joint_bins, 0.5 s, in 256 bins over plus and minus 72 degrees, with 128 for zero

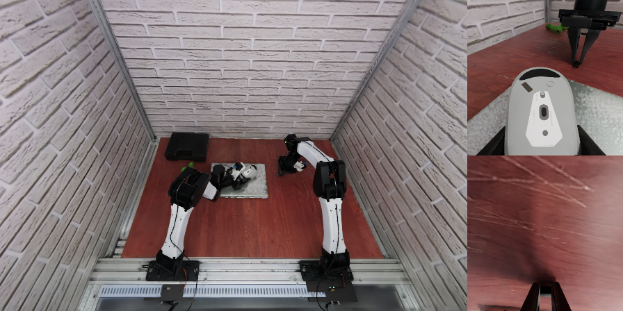R joints 8 139 117 -68 -13 87, 462 -196 18, -3 24 -97, -98 -17 -2, 14. L joints -24 130 56 57 33 11, 435 4 39, 50 -83 -24, -86 -51 -2, 59. Camera -130 81 879, 64 -2 -77, 0 -100 2

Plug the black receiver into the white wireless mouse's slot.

125 111 108 145 116 64 0 128 128 128 128 128 128 51
